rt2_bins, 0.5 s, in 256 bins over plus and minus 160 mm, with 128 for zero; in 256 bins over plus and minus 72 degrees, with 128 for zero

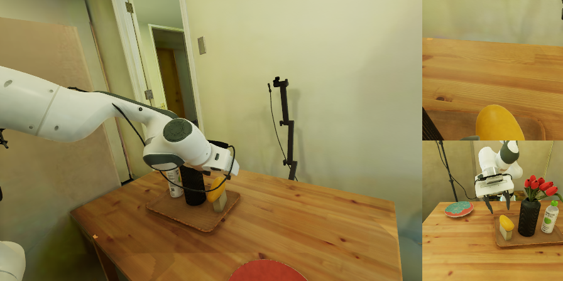R 606 -133 166, 66 20 -72, 18 -98 -10, 78. Camera 79 -544 502, 75 60 -28, 59 -80 -13

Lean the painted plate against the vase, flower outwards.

0 88 88 150 102 151 99 185
